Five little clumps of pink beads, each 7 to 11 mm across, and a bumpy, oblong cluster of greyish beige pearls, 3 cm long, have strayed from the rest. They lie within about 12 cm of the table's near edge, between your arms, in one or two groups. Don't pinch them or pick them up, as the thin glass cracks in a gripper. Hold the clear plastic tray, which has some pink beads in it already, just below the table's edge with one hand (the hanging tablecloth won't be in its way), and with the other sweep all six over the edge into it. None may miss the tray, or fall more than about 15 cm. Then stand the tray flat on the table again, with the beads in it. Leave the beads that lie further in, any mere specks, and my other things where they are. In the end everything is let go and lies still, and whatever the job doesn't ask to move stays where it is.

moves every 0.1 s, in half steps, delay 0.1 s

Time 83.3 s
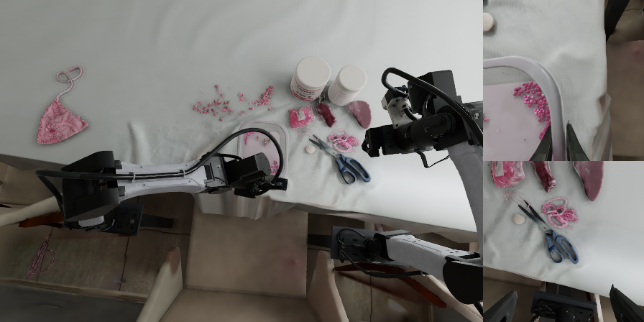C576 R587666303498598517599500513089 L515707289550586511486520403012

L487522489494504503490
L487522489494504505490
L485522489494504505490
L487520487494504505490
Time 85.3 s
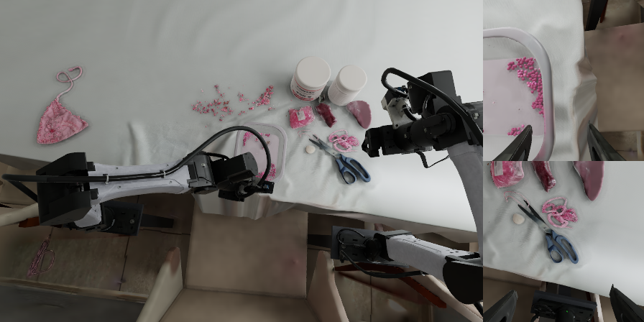C576 R587666303498599517599500513089 L502702285542591504482513402055

L490360501502500484500
L500372504504500482500
L504390504504500482500
L508424503505502485500
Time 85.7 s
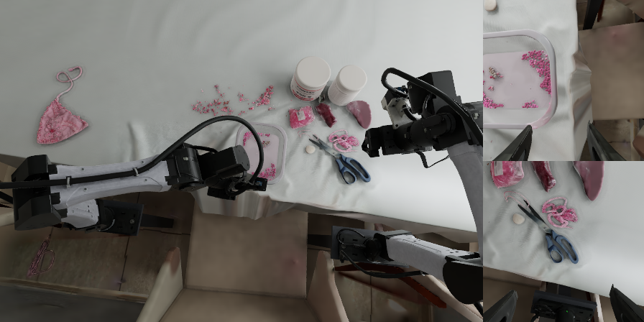C576 R587666303498599517599500513089 L497688284542591504482512402055

L508444501503502488500
L510452501503500488500
L510452501503500488500
L510452501503500488500
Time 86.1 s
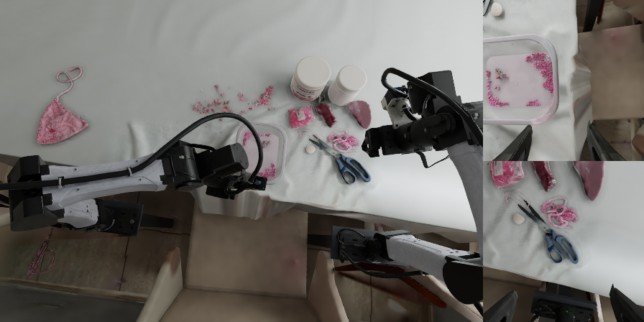C576 R587666303498599517599500513089 L497686284542591504482513402055

L510452501503500488500
L508456501503500490500
L506472501501500494500
L502490500
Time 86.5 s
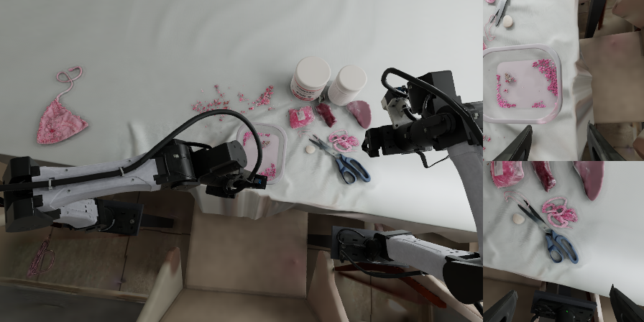C576 R587666303498599517599500513089 L498681285547588505483515403055

hold
hold
hold
hold
